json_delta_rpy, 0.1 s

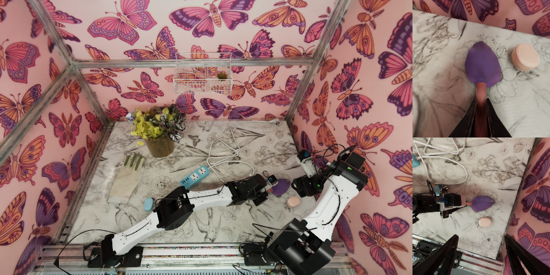R 210 -429 205, 44 11 -89, 33 -94 5, 78. L 254 -337 17, 29 -72 -63, -93 -37 0, 18. Camera -120 -58 888, 63 0 -77, -1 -100 -1

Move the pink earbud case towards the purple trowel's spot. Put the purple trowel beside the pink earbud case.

{"right": {"position": {"x": 0.2, "y": -0.4, "z": 0.3}, "grip": 0.83}, "left": {"position": {"x": 0.2, "y": -0.1, "z": -0.4}, "grip": 0.00}}
